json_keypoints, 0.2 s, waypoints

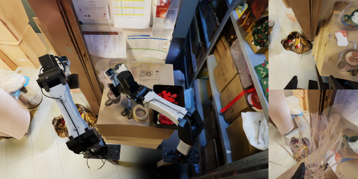R 324 192 244, 50 71 -50, 82 -58 0, 30. L 271 366 322, 49 9 -87, 18 -98 0, 51. Camera -122 42 979, 49 2 -87, 5 -100 1
{"right": {"points": [263.9, 106.5, 303.6, 303.4, 206.2, 244.2, 344.4, 177.2, 244.0]}, "left": {"points": [212.8, 354.7, 426.5, 277.8, 330.6, 322.3, 264.6, 400.8, 322.3]}}

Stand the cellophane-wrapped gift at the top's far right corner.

{"right": {"points": [272.6, 80.2, 346.1, 329.6, 174.4, 297.3, 345.7, 162.6, 297.3]}, "left": {"points": [212.6, 354.8, 426.5, 277.6, 331.1, 322.3, 264.7, 400.3, 322.3]}}
